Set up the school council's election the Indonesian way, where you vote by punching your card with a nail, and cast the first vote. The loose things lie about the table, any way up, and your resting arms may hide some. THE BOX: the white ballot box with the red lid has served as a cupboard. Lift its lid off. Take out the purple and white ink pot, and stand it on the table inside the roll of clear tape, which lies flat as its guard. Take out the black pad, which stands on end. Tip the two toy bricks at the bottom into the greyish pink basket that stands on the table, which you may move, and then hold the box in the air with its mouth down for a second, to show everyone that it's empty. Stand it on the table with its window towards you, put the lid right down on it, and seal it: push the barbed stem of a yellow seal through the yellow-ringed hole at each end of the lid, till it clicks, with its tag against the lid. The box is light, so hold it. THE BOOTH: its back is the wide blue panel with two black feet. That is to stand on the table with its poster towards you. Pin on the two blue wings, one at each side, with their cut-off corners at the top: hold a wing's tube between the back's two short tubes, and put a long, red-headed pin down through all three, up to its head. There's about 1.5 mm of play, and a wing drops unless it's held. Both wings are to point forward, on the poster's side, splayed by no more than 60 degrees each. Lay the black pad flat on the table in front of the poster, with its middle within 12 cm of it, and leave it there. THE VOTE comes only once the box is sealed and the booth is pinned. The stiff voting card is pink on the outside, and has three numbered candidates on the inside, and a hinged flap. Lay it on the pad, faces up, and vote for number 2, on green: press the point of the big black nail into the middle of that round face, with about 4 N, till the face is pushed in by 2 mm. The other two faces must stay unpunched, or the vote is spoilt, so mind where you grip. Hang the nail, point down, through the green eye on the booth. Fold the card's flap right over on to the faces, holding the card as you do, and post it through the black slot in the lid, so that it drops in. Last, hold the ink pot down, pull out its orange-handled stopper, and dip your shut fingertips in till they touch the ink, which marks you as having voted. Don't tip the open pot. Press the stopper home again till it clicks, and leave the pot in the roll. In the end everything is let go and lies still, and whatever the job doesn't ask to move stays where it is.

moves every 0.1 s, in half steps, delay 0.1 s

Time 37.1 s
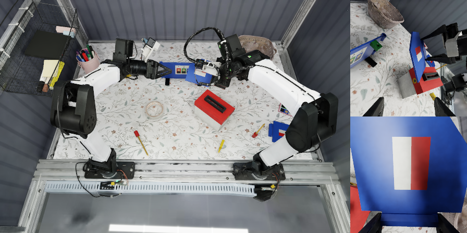C562 R536669388478583552524453585060 L489661391594531513531439427057

R399458559572402468490 L505508488498504498500
R419458552563424477490 L505506488496506498500
R434460543553440483490 L505506488496506498500
R452462531538462492490 L505506488496504498500
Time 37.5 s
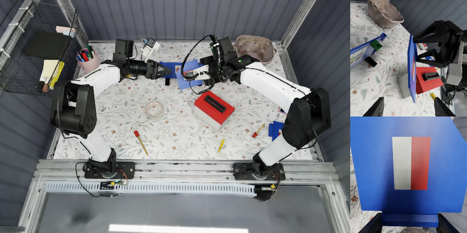C562 R525669395466573560477432570060 L489661391594531513531439427057

R463464520528476501490 L505506488496504498500
R471468514518486505490 L505506488496504498500
R475470511514490507490 L505508488496504498500
R476470509512494509490 L505508488498506498500
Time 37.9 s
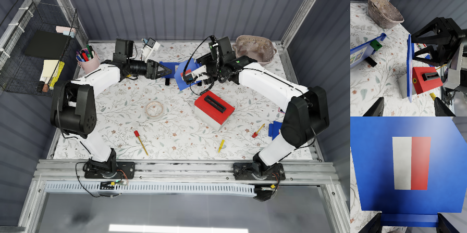C562 R523668397463569562466428560060 L489661391594531513531438427057

R476472509510494509490 L505506490
R476472509510496509490 L505506490
R478472507510496509490 L506506492
R478472507510496509490 L504506492
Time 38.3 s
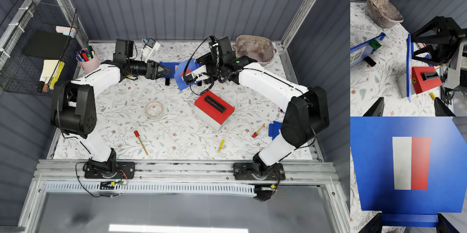C562 R523668397463569562465427559060 L489661391594531513530438427057

R478472509510496509490 L504506492
R478474507510496509490 L504506492
R478474507509496510490 L504506492
R478474507509496510490 L504506492
R478474507509496510490 L504506492
R478474507509496510490 L504506494
R478474507509496510490 L502506496
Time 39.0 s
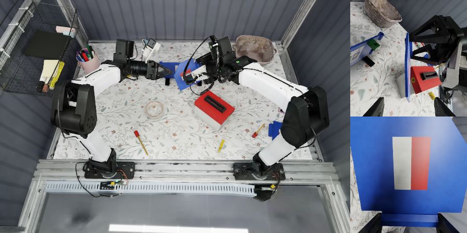C562 R522668397462569562465427559060 L489661390595530512529438427057

R480474507509498510490 L500506496
R486478507506498508490 L500506496
R492482506506500506490 L500504496
R496486506 L500504498
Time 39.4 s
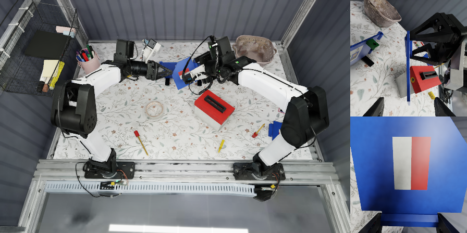C562 R520666397460566563465425557060 L490661390595530511528438427057

R496486504 L500504498
R498488504 L500504498
R498490502 L500504498
R498490502 L500504498
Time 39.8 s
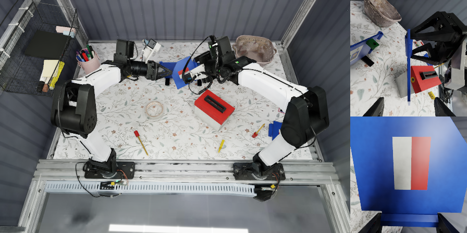C562 R520666398459565564466424556060 L490661390595530511528438427057

R498490502
R498490502 L504504498
R500490502 L506504498
R500492502 L514504499
R500492502 L520506503
R500492502 L524506507
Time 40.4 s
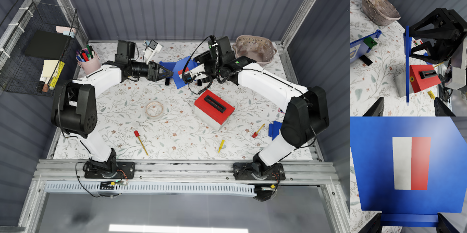C562 R520665398459565564466424556060 L491662389595530510527438427057

R500492502 L526508509
R500492502 L527508513500494502500
R500492502 L527508517500492504500
R500492502 L523506519500492504500
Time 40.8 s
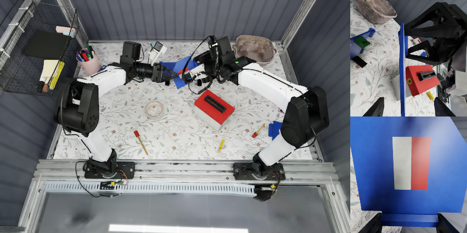C562 R520665398459565564466424555060 L496664388595530507525437426057

R500492502 L519504519502490502500
R500492502 L515500521502490502500
R500492502 L515498521504490502500
R500494502 L513500519502492502500
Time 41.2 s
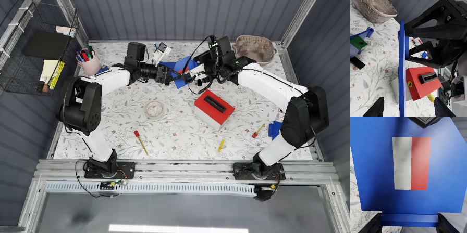C562 R520665398459565564466424555060 L499665388595530507526437427057

R500494502 L513500517502492502500
R500494500 L511498519502492502500
R502494500 L507494520504492500500
R502494500 L505494520504492500500
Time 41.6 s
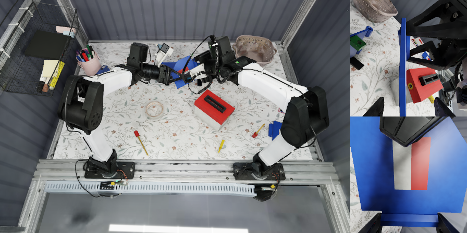C562 R520665398459565564467424555060 L501666388595531507526436427057

R502494500 L501492518504492500500
R500494500 L501492516502492502500
R500494500 L501494516502492502500
R502494500 L501494516502492502500
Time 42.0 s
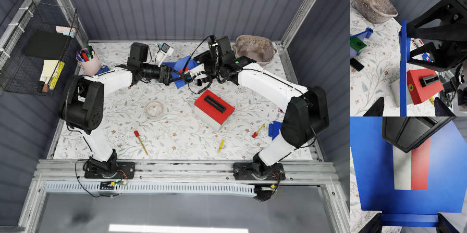C562 R520665398459565564467424555060 L501666389595531507526437427057

R500494500 L501494514502492502500
R502494500 L501494514502492502500
R502494500 L501494514502492502500
R502494500 L499492514502492500500
R500494500 L499492514502494500500
R502494500 L499494514502494500500
R500494500 L499494514502494502500
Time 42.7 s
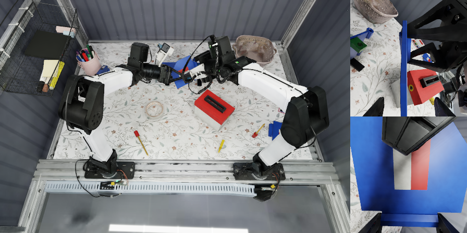C562 R520665398459565564467424555060 L502666389595531508526437427057

R500494500 L499494514502494502500
R502494500 L499494514502494502500
R502494500 L499494514502494502500
R502496500 L499494514502494502500
R502494500 L499494514502494500500
R500494500 L499492512
R500494500 L500492508
R502494500 L500492508
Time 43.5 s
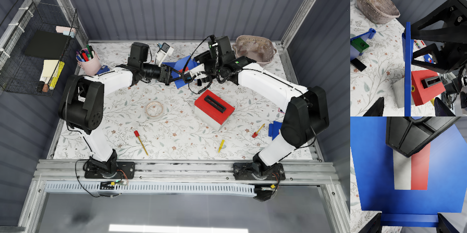C562 R520665398459565564467424555060 L501666390594531509528437428057

R502494500 L500492508
R502494500 L500492508
R500494500 L500492508
R500494500 L500492506
R502494500 L500492506504498500460
R500494500 L500494506502498500460
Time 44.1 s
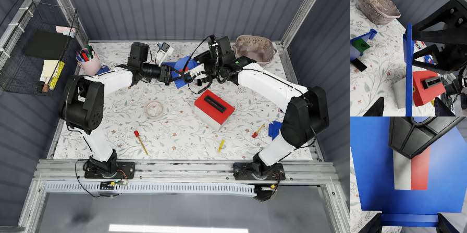C562 R520665398459565564467424556060 L501666390594531510528437428048

R500494500500500500521 L500494504502498500462
R500494500500500500521 L500494504502500500482
R500494500500500500519 L500494502502500500495
R500494500 L500494502
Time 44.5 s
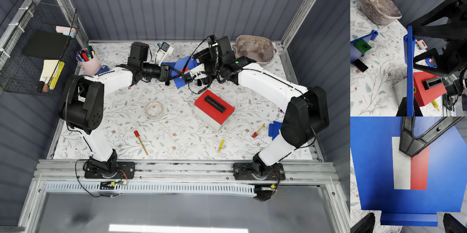C562 R520665398459565564467424556079 L501666391594532511529437428004

R500494500 L500494500
R502496500 L500494500
R511482483 L500494500
R521474471 L500494500
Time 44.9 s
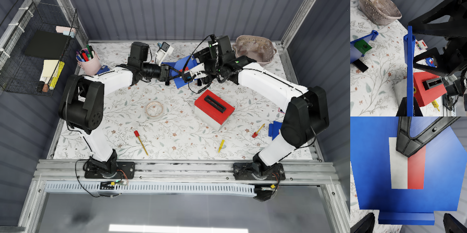C562 R519664398458564564467423555079 L501666391594532511529437428004

R526464463 L500494500
R522476469 L500494500
R523490471 L500496500
R521502473492500496500
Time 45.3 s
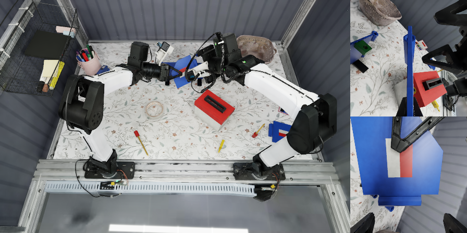C562 R521657395457562566468421553079 L502666391594531511529437428004

R521502473492500496500
R521498475494500496500
R519498477496500496500
R517502479494500496500
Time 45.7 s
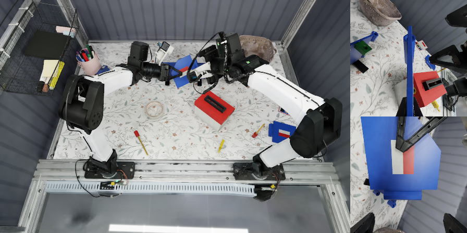C562 R523655392457562565468422553079 L502666391594531511529438428004

R517502479494500496500
R517502479494500496500
R515502483
R511504487
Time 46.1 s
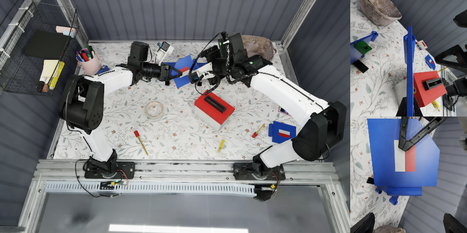C562 R524654389457563565467422554079 L502666391594532511529438428004

R510508491
R510508493
R510508493
R510508493
R508508496
R510508495
R510508495
R508508494
R510508495
R510508495
R510508495
R510506495
R510508495
R508506496
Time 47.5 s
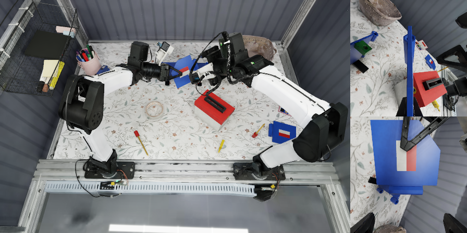C562 R525654389457564564467423555079 L502666391594532511529438427004

R508506496
R508504496
R508504496
R508504496
R508504498
R508504498
R506504498
R504504498
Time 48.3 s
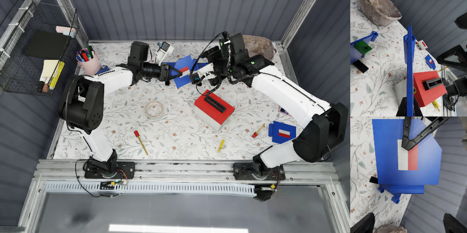C562 R525654389458564564467423555079 L502666391594532511529438427004

R504504498
R504504498
R520508497494510504500 L496480504
R534514496486520509500 L493464510502498500497
R570528492473546521500 L481424517506494502497
R597546485457566530500 L471394518510492505497
R619564476448586541500 L440390531517486511497
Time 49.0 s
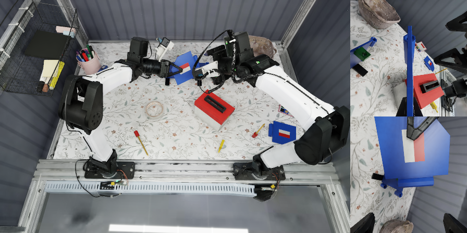C562 R531654389462565566480424562079 L501660393594531511529439427004

R626568467444596545500 L416402542523480517497
R626572455444604549500 L395450557523474525497
R624570450445608551500 L385492568522468533497
R617570440449612551500 L377526570522468537497
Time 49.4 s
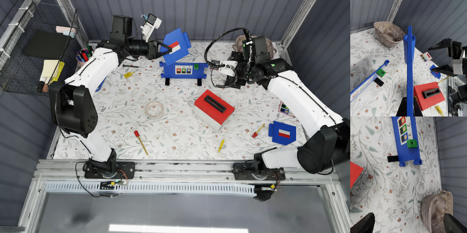C562 R551660385476573564529443577079 L489640401591532525539452421004

R613570434451614551500 L371542571524470541497
R604570425455616550500 L381566568520474539497
R600568421456618548500 L393584568518478537497
R590564417460616546500 L419616564512482531497
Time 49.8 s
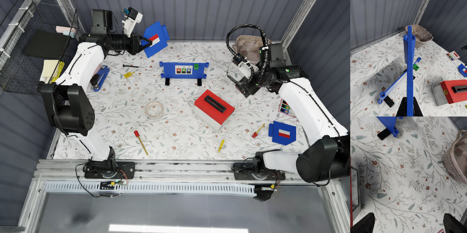C562 R568666377490582557579472555079 L470642411580541543556471423004

R582560416464614542500 L433640562509486528497
R562554427470592534500 L451668551505488522497
R545546440475572525500 L460678544507490518497
R526536461483546515500 L467678526509492514497
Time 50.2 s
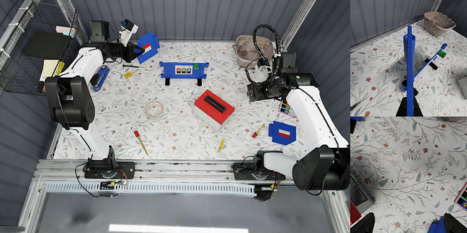C562 R580672368499588547599496510079 L461661417573548548563479425004

R513528475486526507500 L471670514513492513497
R507524484490514501500 L480632503512492509497
R507522486492508498500 L490598501512494507497
R507520488492506496500 L502556498510494503497
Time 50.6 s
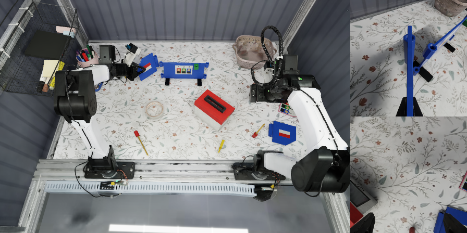C562 R581673366499589545600503496079 L459687415570552549565480427004

R507520488492504496500 L510538493508494500497
R507520488492504496500 L510532491502494498497
R507520490492502496500 L512530491498494498497
R505520484489492489500 L510520495
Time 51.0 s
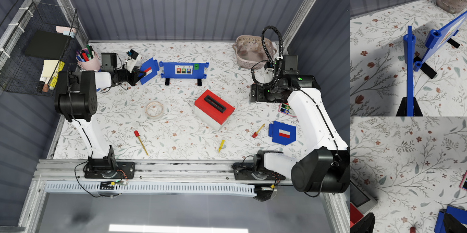C562 R581673365500590545600503495079 L459691413570549551566483426004

R505520478487480483500 L504520498496494500497
R502522462480450467500 L500522496496494502497
R499520448476424453500 L498522496494494502497
R495520436471398441500 L500522496494494502497
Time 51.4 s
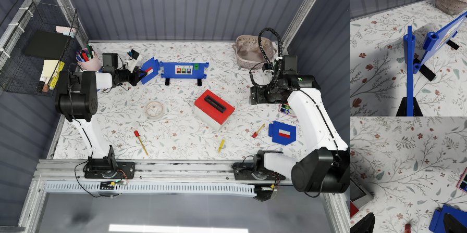C562 R581674363501591542600496506079 L460691414570548552566484426004

R492520430469384434500 L500522496494496502497
R498520428466378432460 L500522496494496502497
R502520426464376430460 L500522496494496502497
R510520425460376430475 L500522496494496500497
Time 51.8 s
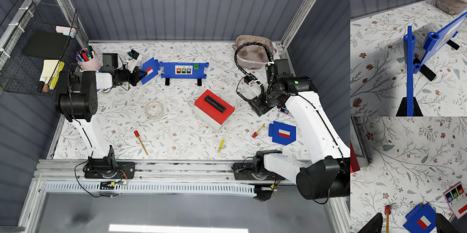C562 R578674354506593535577473557050 L460691414570549552566484426004

R514522425458374430495 L500522496494496500497
R520526427456376432500 L500522496494496500497
R524528431455378434500 L500522496494496502497
R525548437455386438500 L500522496496496502497
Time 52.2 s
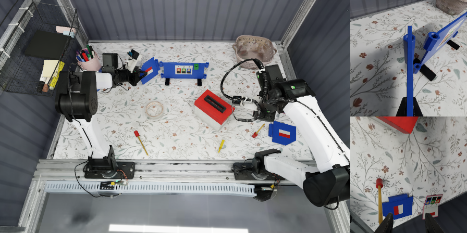C562 R578675346515594530521467592036 L460691414570549552566484427004

R523566443457390440500 L500522494496496502497
R521602449461406448500 L500522494496496500497
R518622461468420456500 L500520494496496500497
R517610473478442465500 L500518496
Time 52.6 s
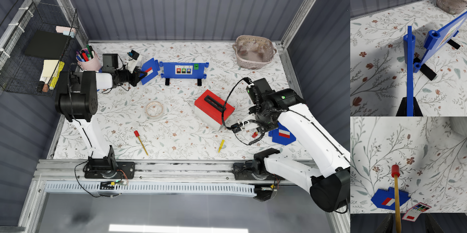C562 R580686337524594524467485593036 L460691413570549552566484427004

R513584487487456475500 L500518498
R510544499495472482500 L500518496
R510522501497482486500 L500518496
R510510499497488488500 L500518496494498500497
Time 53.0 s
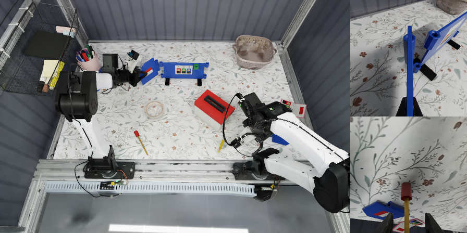C562 R581698335527593524448494585036 L460691413570549553566484427004

R514510491495492488500 L500518496494498500497
R513512487493494488500 L500518496494498500497
R515512485491494488500 L500518496494498500497
R515514483489494489500 L500518496494496500497
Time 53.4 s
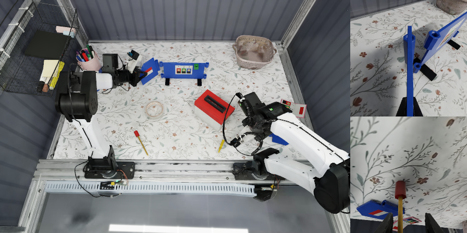C562 R580697337527593526447491584036 L460691413570549553566484427004

R515514483489494489500 L500518496
R515514483489496489500 L500516496
R515514483489496489500 L500516496
R515514483489496489500 L502516496
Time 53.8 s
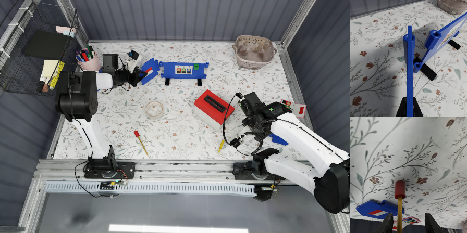C562 R580697337527593527446491584036 L460692413570549553567483427004

R515514483489496489500 L502516496
R515514483489496489500 L502516496
R515514483489496489500 L500516496
R513512483491496490500 L500516496
R511508487494496492500 L500516496
R508504492496498494500 L500514496
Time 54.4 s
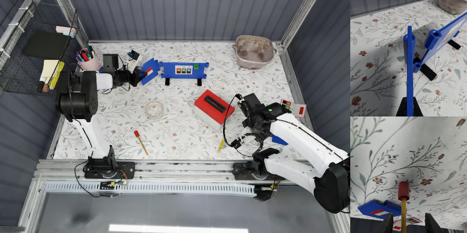C562 R581699336529592525445494584036 L460692413570549553567483428004

R506502492496498496500 L500514498
R504502492 L500512498
R504502492 L500508500
R504502492 L500506500
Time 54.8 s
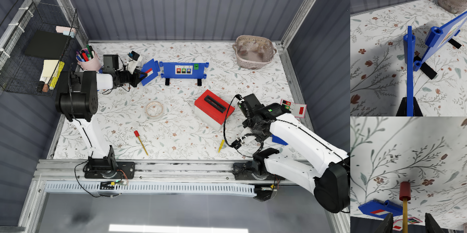C562 R582699336530592525445495583036 L460693413569550552567482428004

R504502492 L500506500
R504502492 L500506500
R504502492 L500506500
R504502492 L500506500
R504502494 L500504498
R504502494
R502502496
hold
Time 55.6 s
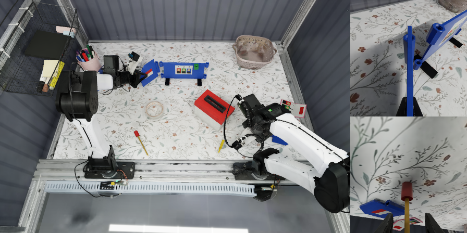C562 R582699335530592524444496583036 L460694413569550552567482428004

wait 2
R504512500 L504500498
R506520502 L508500496
R510536507 L514500491500502500497
R511540515 L516500491
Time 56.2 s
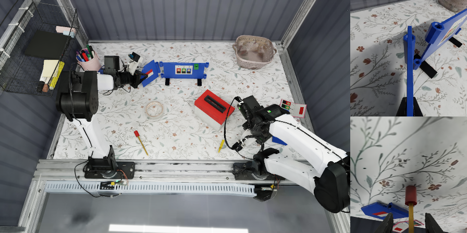C562 R582700334531592523444498583036 L461694412569550552567482428004

R509540520 L514496491
R505532524508498502500 L510498493
R501528522506498504500 L506500498
R501520520506498504500 L504500498
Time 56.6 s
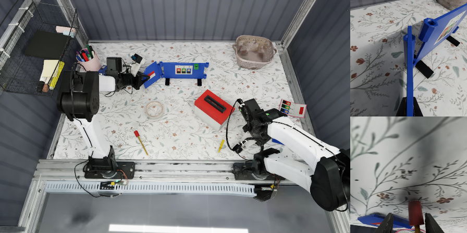C562 R585707334532592521444501583036 L463695411569550551567482428004

R499512524508500504500 L506502496502500504497
R497510520506500504500 L506506494504500506497
R497506518506500504500 L506504492507500510497
R497502514506502504500 L505504490509500512497
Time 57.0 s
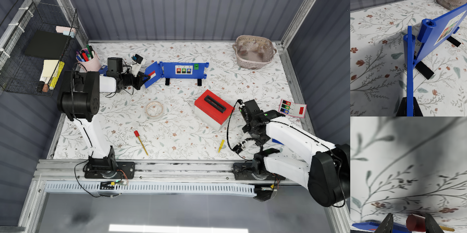C562 R586710335533592521443501582036 L464695411569549553567484428004

R497500512506502504500 L507502488513500515497
R499500510504502504500 L507502486513500517497
R498500508504502504500 L507500486513500517497
R498500508 L505500486511502515497
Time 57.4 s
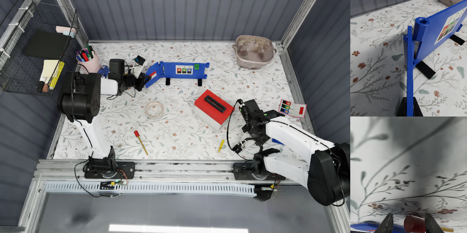C562 R586710336532592522443501582036 L465695411566549557568492427004

R496500508 L503500488509502514497
R496500508504502504500 L501498488507502512497
R496500508504502504500 L501500488503502510497
R496500508504502504500 L501500490500502508497
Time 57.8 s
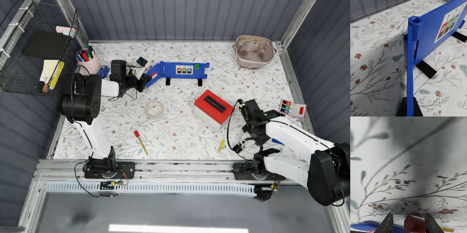C562 R586710336532592522443501582036 L466695410564549559568499427004

R496500508504502504500 L499500490
R498500506 L499500490
R498500504 L499500490
L499500490
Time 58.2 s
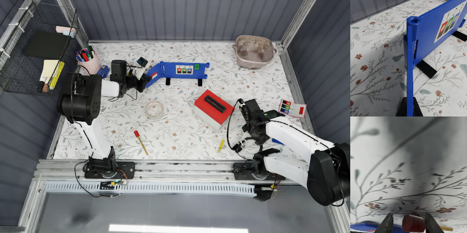C562 R586710336532592523443499582036 L466695410563550559568501427004

L499500490
L499500490
L500500492
L498502494
